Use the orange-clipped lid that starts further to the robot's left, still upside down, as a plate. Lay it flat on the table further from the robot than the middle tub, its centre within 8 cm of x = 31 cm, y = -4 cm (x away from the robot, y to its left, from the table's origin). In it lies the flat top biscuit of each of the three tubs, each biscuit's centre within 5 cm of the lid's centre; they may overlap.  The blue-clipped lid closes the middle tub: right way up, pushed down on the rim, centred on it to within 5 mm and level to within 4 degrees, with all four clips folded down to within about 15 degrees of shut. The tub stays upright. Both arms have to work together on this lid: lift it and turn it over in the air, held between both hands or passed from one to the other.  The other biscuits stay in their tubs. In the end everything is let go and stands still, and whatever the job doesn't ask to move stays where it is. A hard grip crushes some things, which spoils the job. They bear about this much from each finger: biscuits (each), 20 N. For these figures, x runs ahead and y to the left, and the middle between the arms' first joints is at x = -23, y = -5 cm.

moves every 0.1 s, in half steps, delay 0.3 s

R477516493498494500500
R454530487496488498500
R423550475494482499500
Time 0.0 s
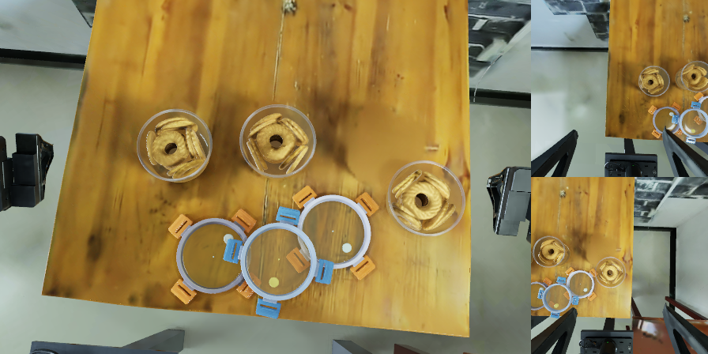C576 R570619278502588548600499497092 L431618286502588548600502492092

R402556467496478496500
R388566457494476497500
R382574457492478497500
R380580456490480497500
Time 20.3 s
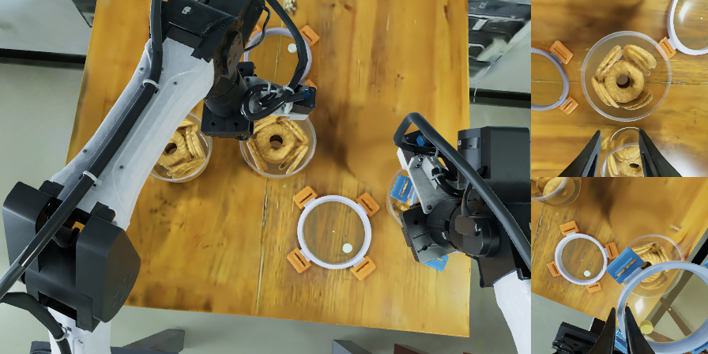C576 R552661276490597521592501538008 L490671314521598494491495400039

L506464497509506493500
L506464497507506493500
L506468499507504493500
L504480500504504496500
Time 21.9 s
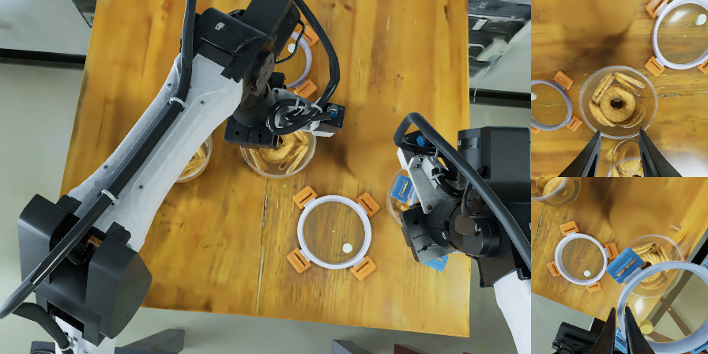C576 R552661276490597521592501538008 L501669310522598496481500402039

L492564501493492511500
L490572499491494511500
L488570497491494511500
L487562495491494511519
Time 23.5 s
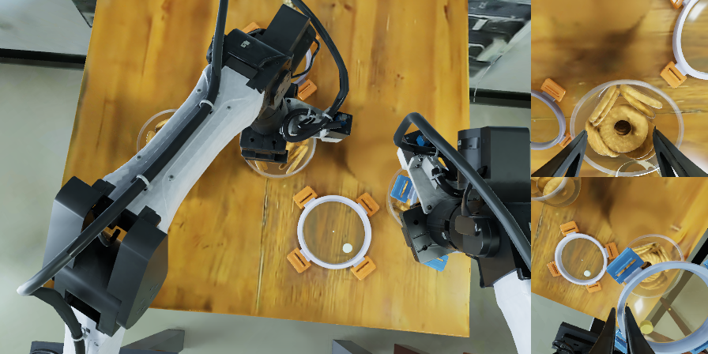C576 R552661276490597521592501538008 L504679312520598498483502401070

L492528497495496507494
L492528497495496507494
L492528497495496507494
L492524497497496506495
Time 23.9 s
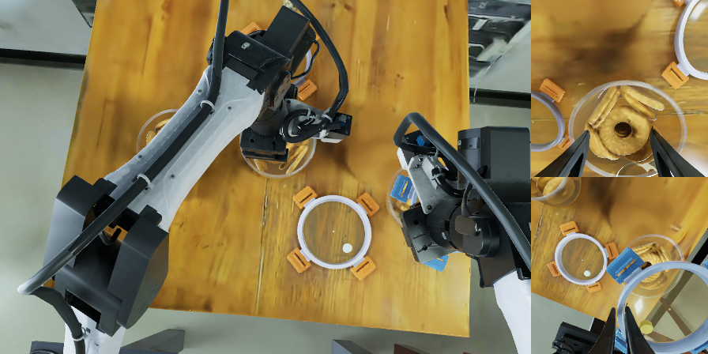C576 R552661276490597521592501538008 L504680312520598498483502401063

L494518497
L494516497
L494516497
L494516499
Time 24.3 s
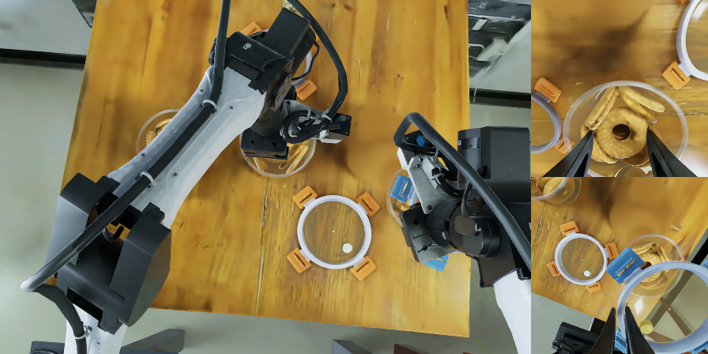C576 R552661276490597521592501538008 L503681312519598498484501401055

L496514498
L496514498
L496514498
L496514498
L494514499
L494514499498500502504
L496514498
L496514496
L494514497
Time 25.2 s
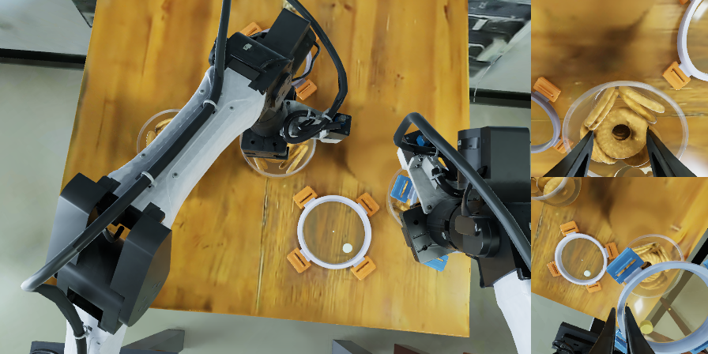C576 R552661276490597521592501538008 L503682312519598498485501401056

L494514497
L494514497
L494514497496502504495
L494512497496502504495
L494512497
L494512499
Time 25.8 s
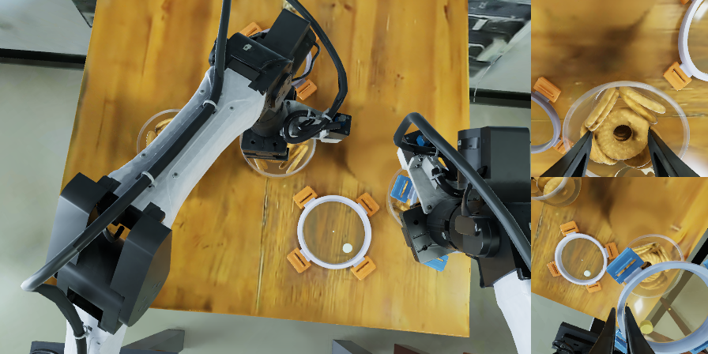C576 R552661276490597521592501538008 L503682312519598498485501401058

L494512499
L494512499
L494512499
L496512498
L494512499
L494512499
L496512498
L496512498
L496512498
L494512499
L496512498
L496512498
L494512499
L494512499
L494512499498502502505
L494512499498502502505
L494512499
L494512499
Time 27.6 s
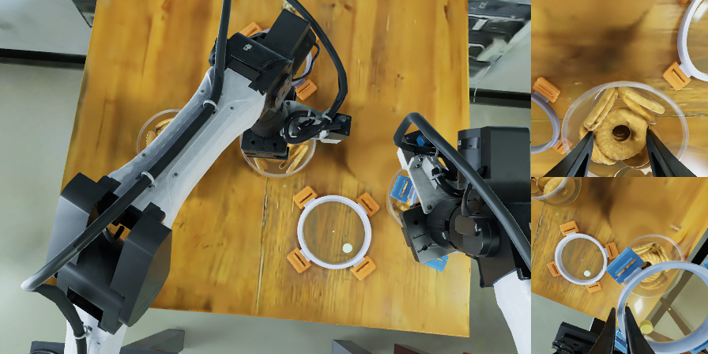C576 R552661276490597521592501538008 L503682312519598498485500401055

L496512498
L494512499
L494512499498502504495
L494512499498502504495
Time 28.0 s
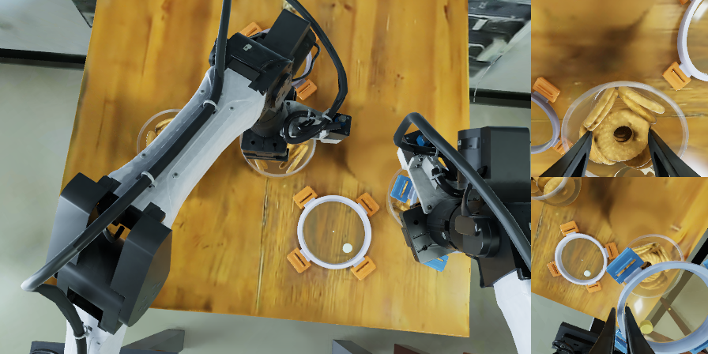C576 R552661276490597521592501538008 L503682312519598498485500401059

L494512499498500502495
L494512499
L494512499
L494512499
L494512499
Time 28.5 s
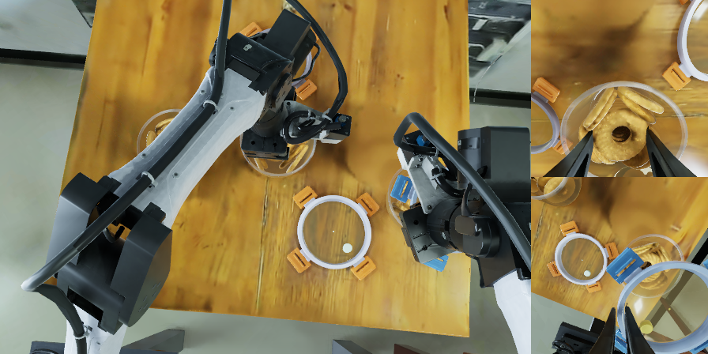C576 R552661276490597521592501538008 L503682312519598498485500401055

L494512499
L494512499
L494510499
L494510499
L494510499
L494510499
L494510499
L494512499
L494510499
L494510499
L494510499
L496504496498500504504
L496496496
L495490495
L497482494
L497476490500492500495
L499470490502484498495
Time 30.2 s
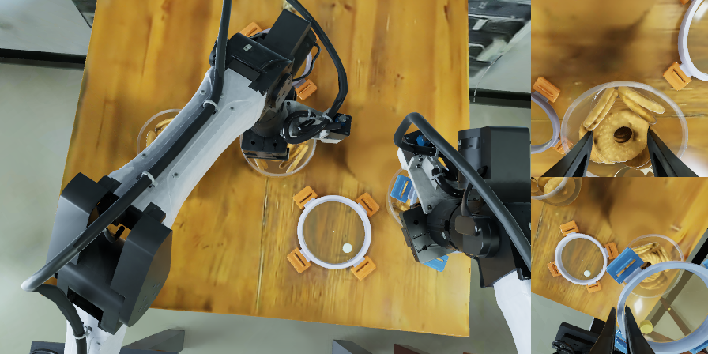C576 R552661276490597521592501538008 L503682312518598498485500401057

L498474484502484498494
L498476482502488498494
L500478482504494498494
L500480486504496498494
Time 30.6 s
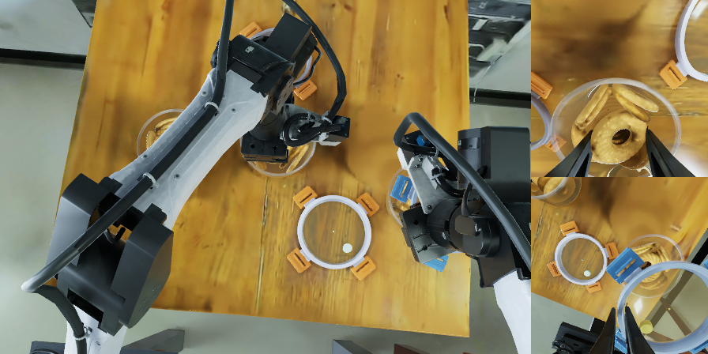C576 R552661276490597521592501538008 L502682310516599496489498401053

L501480490504498498494
L499480492502500498494
L499480494502500498494
L499480494502500498494
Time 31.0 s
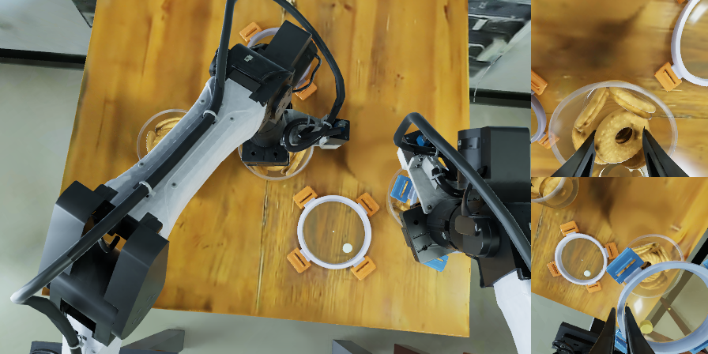C576 R552661276490597521592501538008 L502682308516599497493498400046

L499482494502500498494
L499482494502500498494
L499484494502500498494
L499484494502500498494
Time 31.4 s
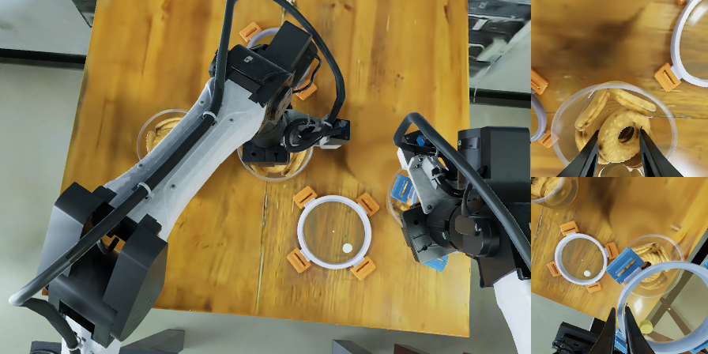C576 R552661276490597521592501538008 L502682308516599498494499400040

L499484494502502498495
L499486494
L497486494
L497486492
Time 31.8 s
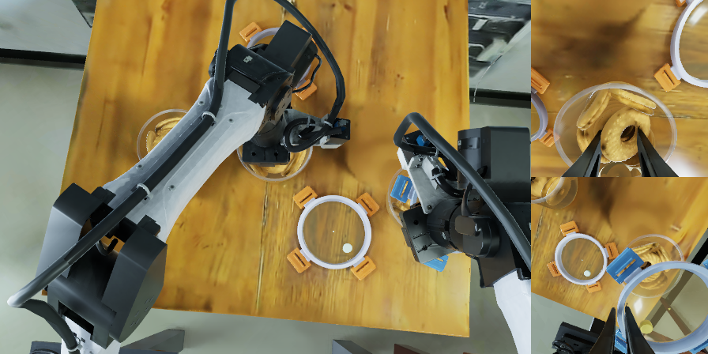C576 R552661276490597521592501538008 L502681308517599498494499400035

L498484498500500500511
L496482504500500500511
L497478508502500498509
L502472516
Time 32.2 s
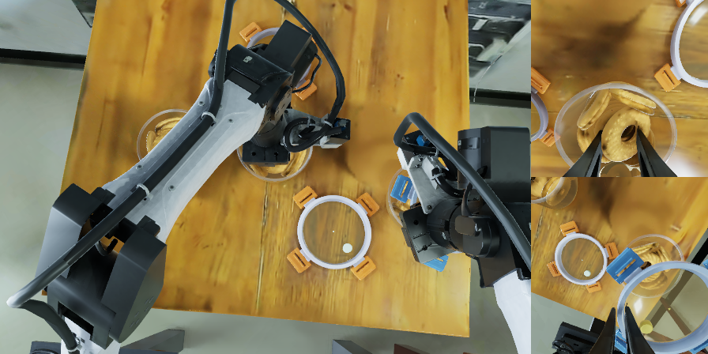C576 R552661276490597521592501538008 L502681308517599498494499400036

L502464516
L504456518504500496500
L502438518505502493500
L500422518509502493500
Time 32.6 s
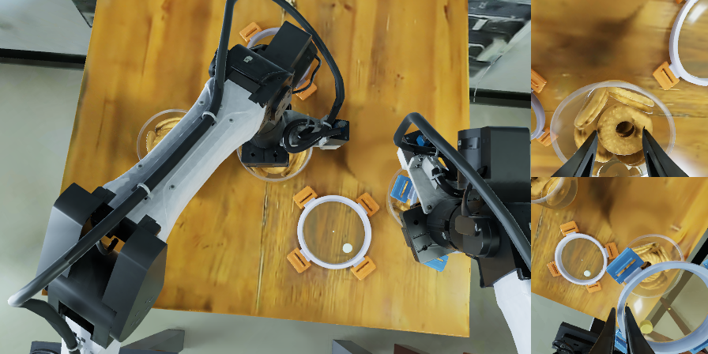C576 R552661276490597521592501538008 L502681307515599497494498400046

L474410515509502487500
L447402512510502483500
L445402512512502479496
L458406505514504478500
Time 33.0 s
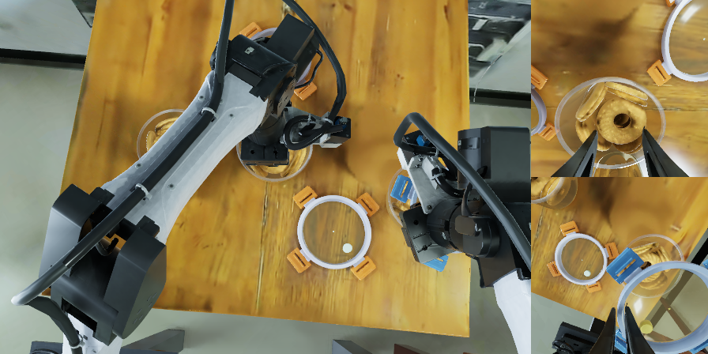C576 R552661276490597521592501538008 L501678307514599494494495400047

L475426495510506483500
L485446490506506485500
L487452491505506487500
L491456495507504487500
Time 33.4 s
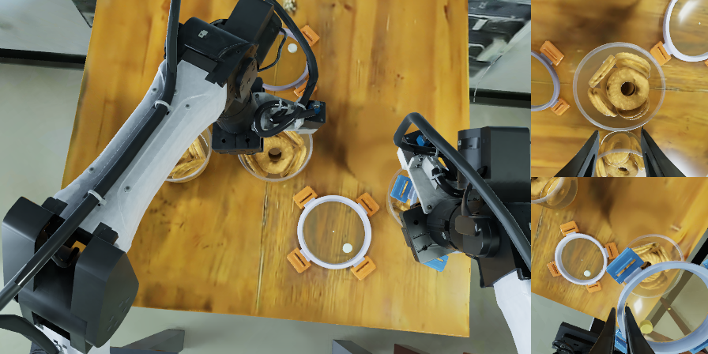C576 R552661276490597521592501538008 L492671309518598497496497400043

L496460498507504487500
L496466496507502487500
L498468500509502487500
L498462502511502489500
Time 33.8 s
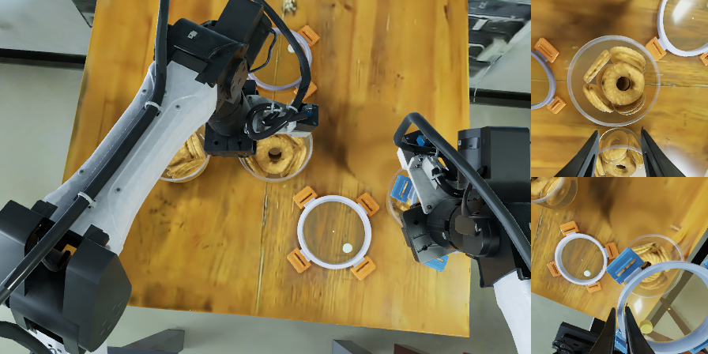C576 R552661276490597521592501538008 L491671308518598495495496400043

L500454504511502489500
L503448506511502487500
L503448508513502486500
L503448508513502486500
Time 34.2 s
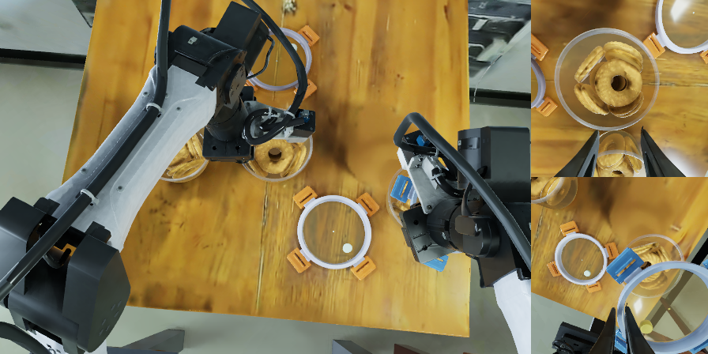C576 R552661276490597521592501538008 L490674306518598493495494400043

L503448508511502489500
L503454506509502489500
L502472504505502493500
L502484504
L502490504
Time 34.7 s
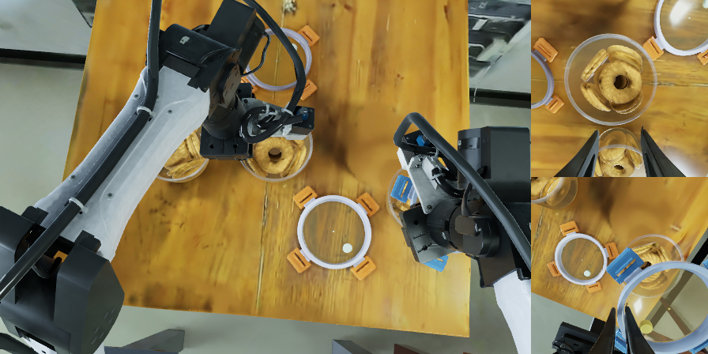C576 R552661276490597521592501538008 L490670307521598496494497400043

L500492504
L501494506
L500496504
hold
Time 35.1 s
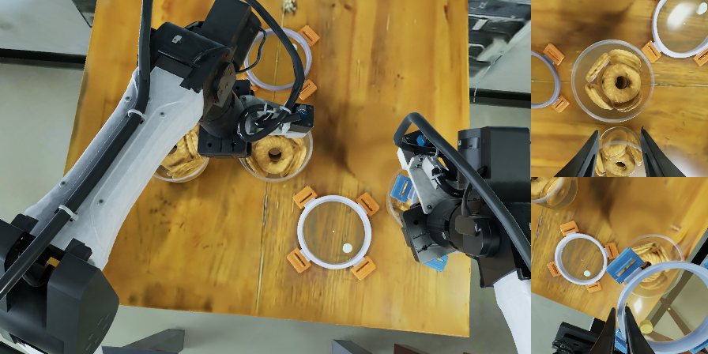C576 R552661276490597521592501538008 L490668307524597497493499400043

hold
hold
hold
hold
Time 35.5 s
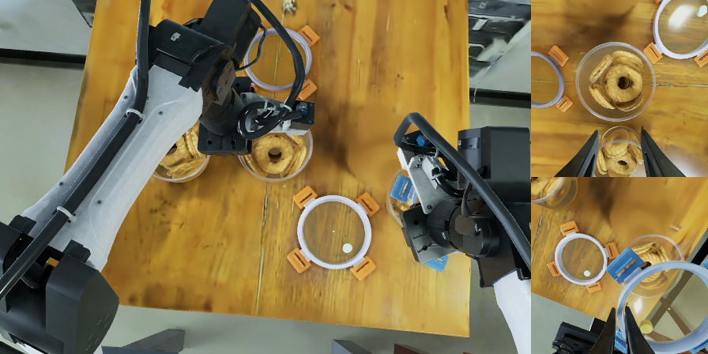C576 R552661276490597521592501538008 L491667308524597498493500400043

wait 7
L520514496500500504511
L541524493501502506511
L557540489499500510520
L567552490499500512514
L548550494497496512507
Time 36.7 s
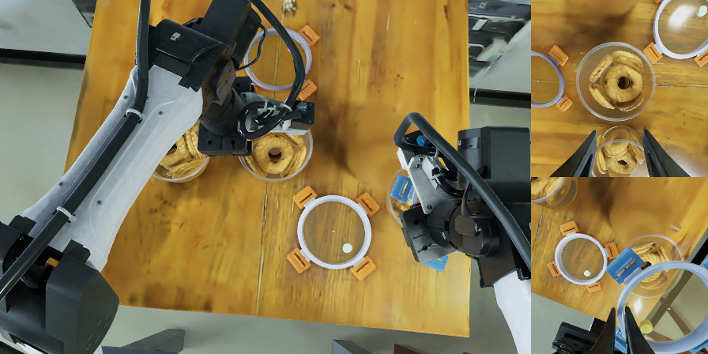C576 R552661276490597521592501538008 L491667308524597498493500400051

L526552501499494510500
L515550506501494508500
L510544503501496506500
L505554491495498507500
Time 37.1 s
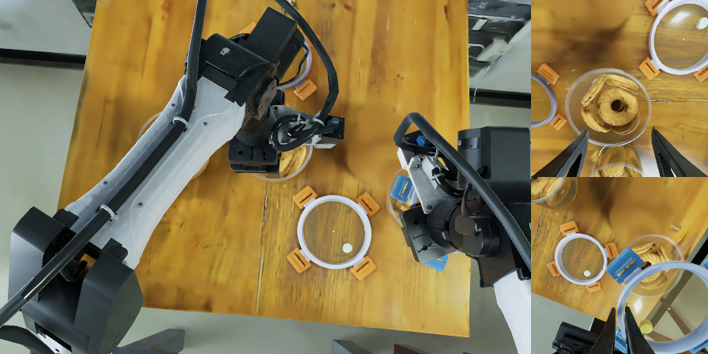C576 R552661276490597521592501538008 L499671305520598497491499400067

L503558488493498507500
L498562482491500509500
L498562482491500509500
L498560482493500509500
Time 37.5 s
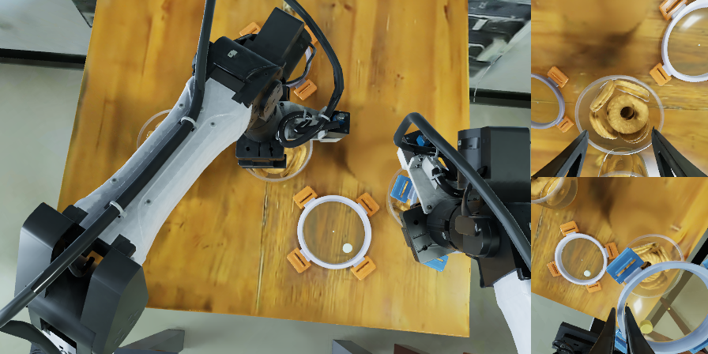C576 R552661276490597521592501538008 L502673308521598502493503400067

L498554482493500507500
L496554480491500507500
L498554480491500507500
L498552482491500507500
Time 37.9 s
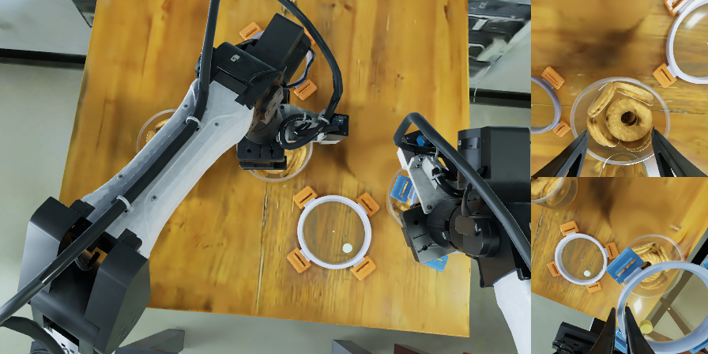C576 R552661276490597521592501538008 L502676309520598502493503400067

L498550480491500507500
L498546480493500507500
L498544480493500507500
L498540480493500507500
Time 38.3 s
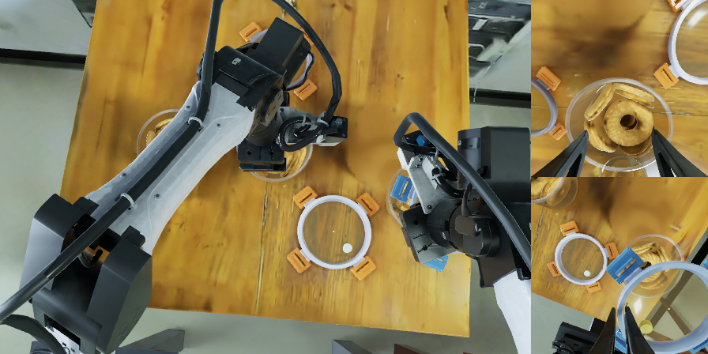C576 R552661276490597521592501538008 L502678309520598502493503400067

L498536482493500507500
L498530484493500507495
L497520492496498504495
L498510496498498502494
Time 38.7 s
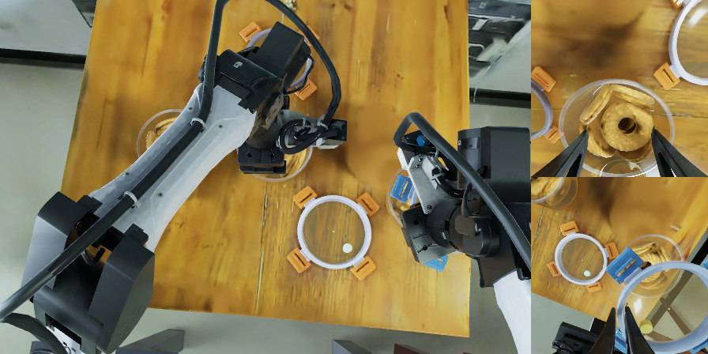C576 R552661276490597521592501538008 L502680308520598501493502400067

hold
hold
hold
hold
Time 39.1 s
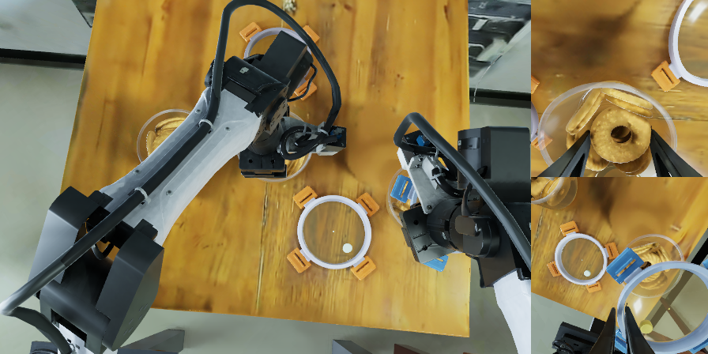C576 R552661276490597521592501538008 L501684306517599498494499400061

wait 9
L500498500
hold
hold
hold
hold
hold
hold
L500498500500500500505
L500498500500502500505
hold
hold
hold
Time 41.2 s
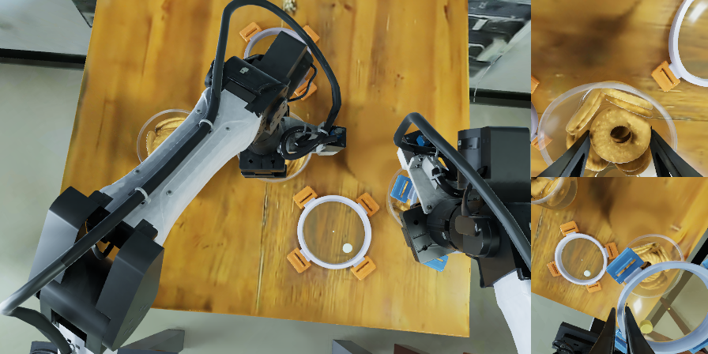C576 R552661276490597521592501538008 L501684306517599498494499400063

hold
L500498502500500500495
L500498502500500500495
L502498502502500500494
L502498504
hold
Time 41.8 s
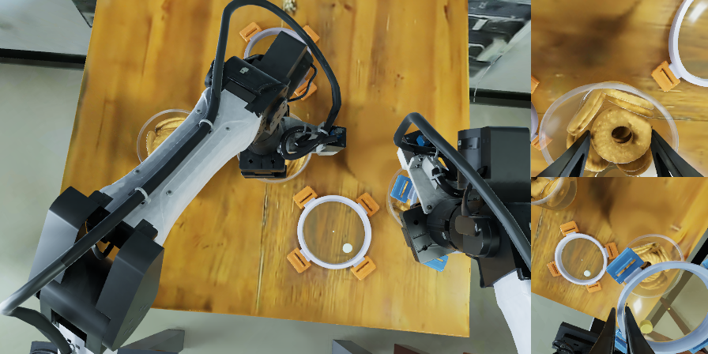C576 R552661276490597521592501538008 L501684306517599498494499400061

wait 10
L500498500500500500505
L500498502500500500505
hold
hold
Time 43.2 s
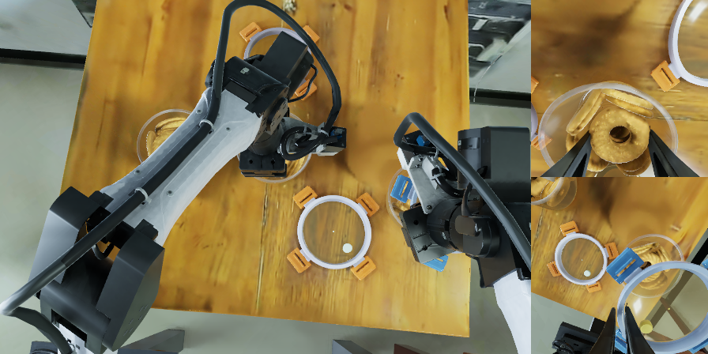C576 R552661276490597521592501538008 L501684306517599498494499400058

hold
hold
L500500500500500500495
L500500500500500500495
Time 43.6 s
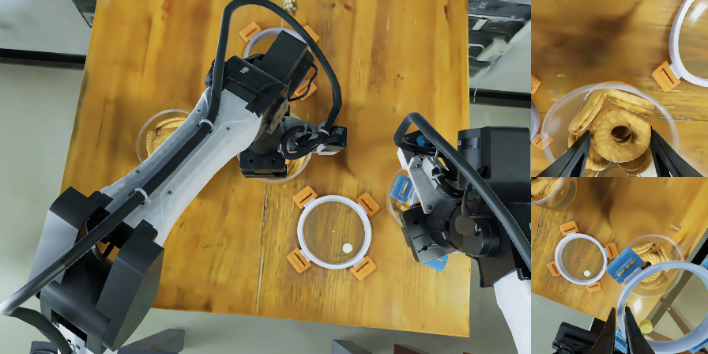C576 R552661276490597521592501538008 L501683306517599499494500400062

L500500498500500500494
hold
hold
hold
L500500498500500500507
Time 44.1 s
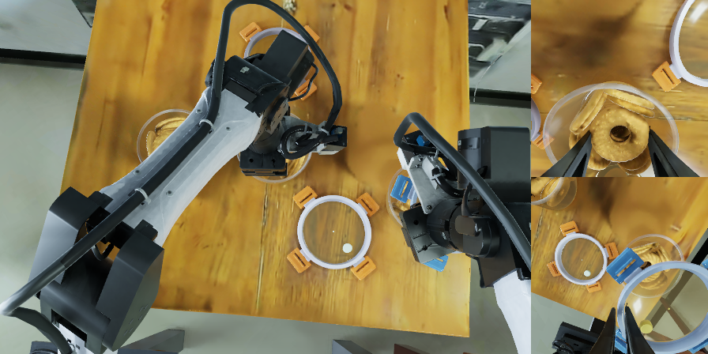C576 R552661276490597521592501538008 L501683306517599499494500400058

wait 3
L502486502
L505472505
L507440509
L508414513
L506414534505484493500
L505420558509468489500
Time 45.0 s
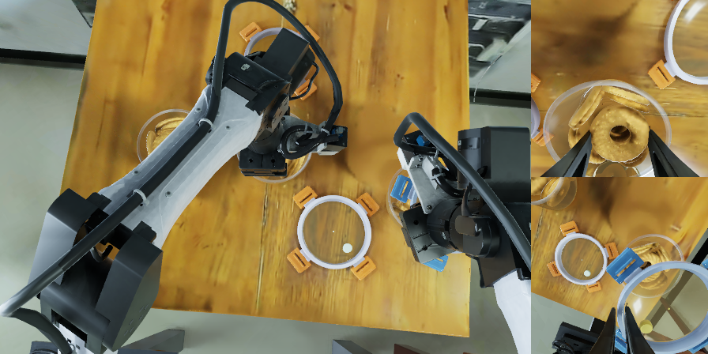C576 R552661276490597521592501538008 L501681306516599497494498400058

L501452580510446485500
L496482591506430483500
L491502600504420481500
L494504603506414479500
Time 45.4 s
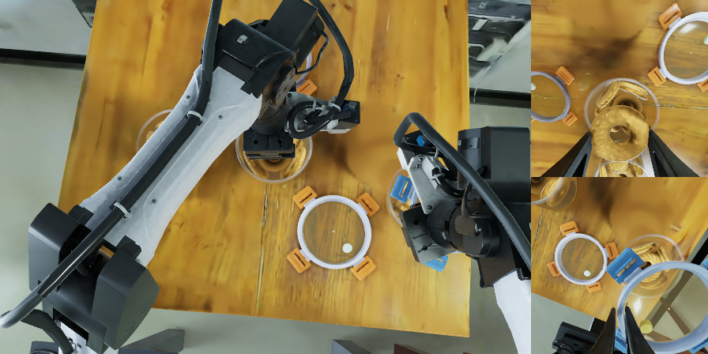C576 R552661276490597521592501538008 L503666310519598502500502400058

L494500603506412479500
L492496604506412479500
L488498608508410479500
L486502608508410479500
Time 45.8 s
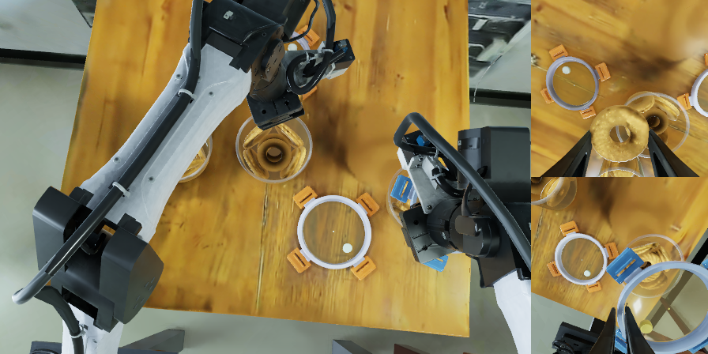C576 R552661276490597521592501538008 L504666323524596514535505406058

L483520601504414481500
L483538597502420486500
L480572571495438493500
L479598547490456499500
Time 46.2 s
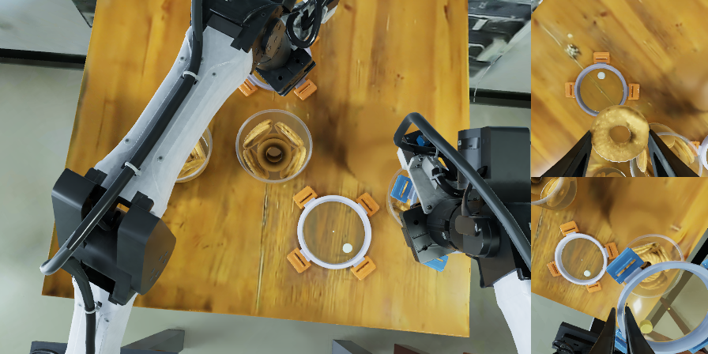C576 R552661276490597521592501538008 L505666338525592529569503428058

L479590531490472503500
L483568526494482503500
L485530526502488500500
L485504524506490499500
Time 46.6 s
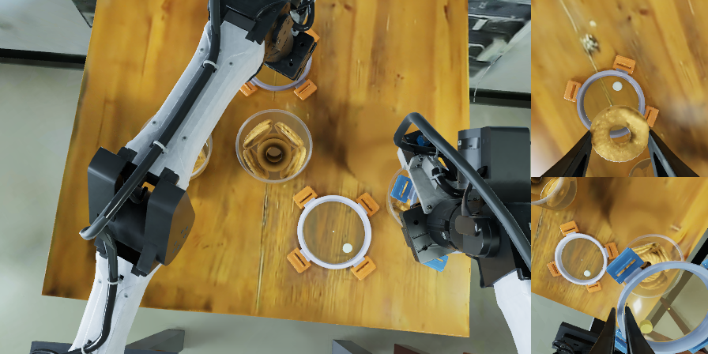C576 R552661276490597521592501538008 L505679345519594530586500448058

L484494522506492499500
L484496518504492500500
L484496518504492500500
L484496518504492500500
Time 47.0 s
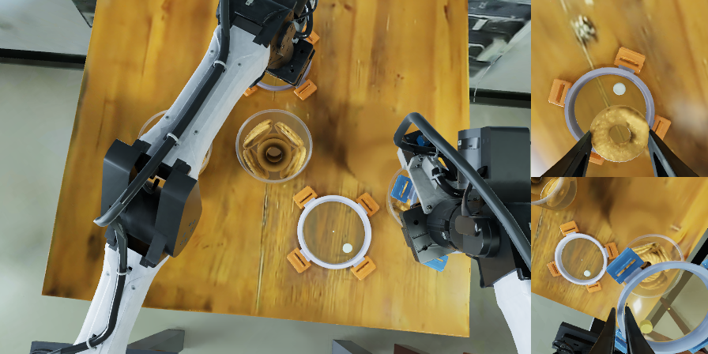C576 R552661276490597521592501538008 L505686346517595528587499451058

L486496518504494500500
L491496513
L499500508
L502504500
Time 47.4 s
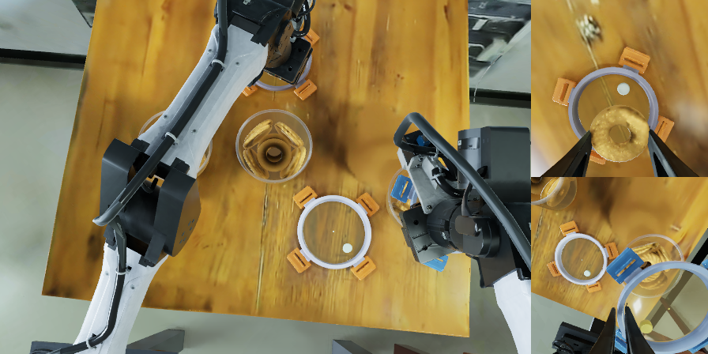C576 R552661276490597521592501538008 L503686346516594529588500453058

L502504500
L502504500
L502504500
hold
hold
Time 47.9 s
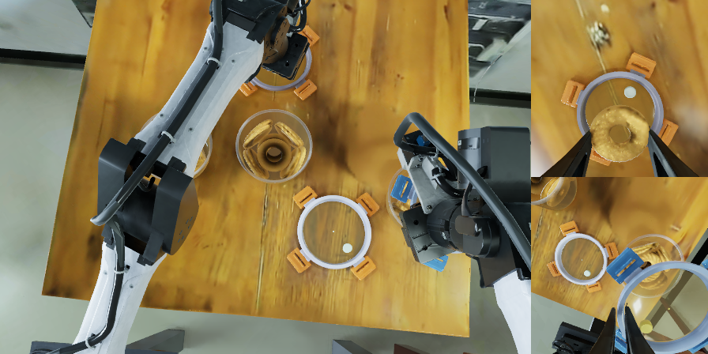C576 R552661276490597521592501538008 L502685348516594531589500454058

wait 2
L502512504502500498500
L505522509504500498500
L503536506502500498500
L498550496
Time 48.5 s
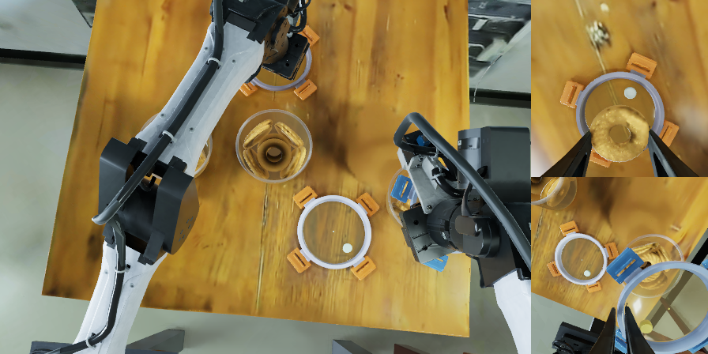C576 R552661276490597521592501538008 L503685349516594531589500454058

L493542491494500503500
L493532489494500503500
L492526485492500503514
L492520487494500503513
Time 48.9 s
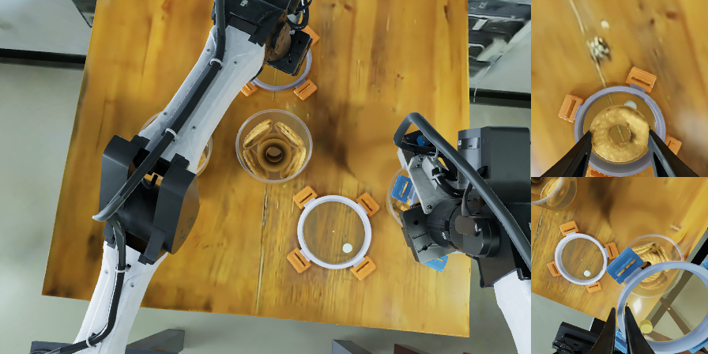C576 R552661276490597521592501538008 L504687352518591536589500454058

L493518489494500503507
L492518487494500503500
L493484489
L495450493498500500500
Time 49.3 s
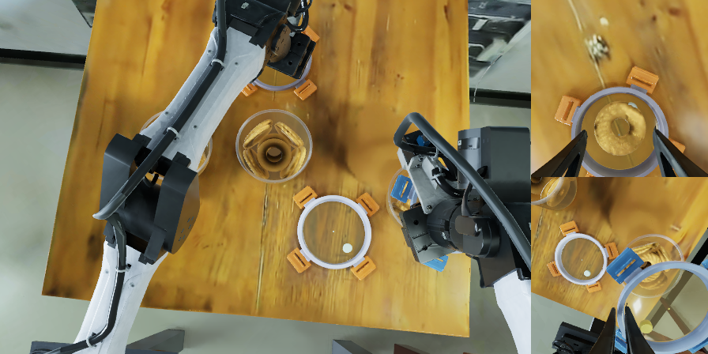C576 R552661276490597521592501538008 L504689352518592536589500454070

R485490508503500512493 L498396498509500493500
R471482513507500525493 L503350512522498483500
R449468526513500547493 L481338478514492466500
R432454536520502564493 L458328447504486449500
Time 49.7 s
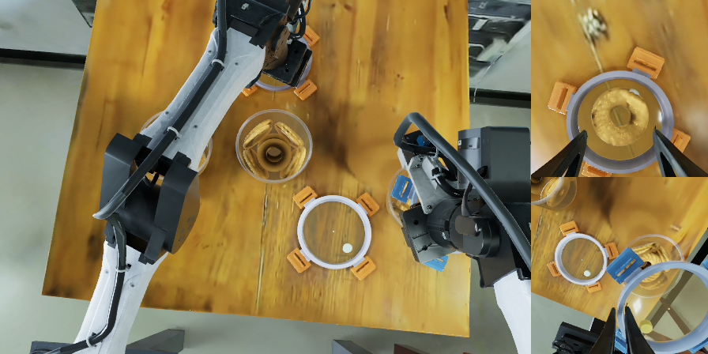C576 R552661276490597521592501538008 L503690348516594531589500454070

R415442544523502576493 L438350419490482433500
R404432543524502584493 L432380401479480424500
R398428540523500590493 L438410386468482419500
R397430532519500592493 L450422379464486416500
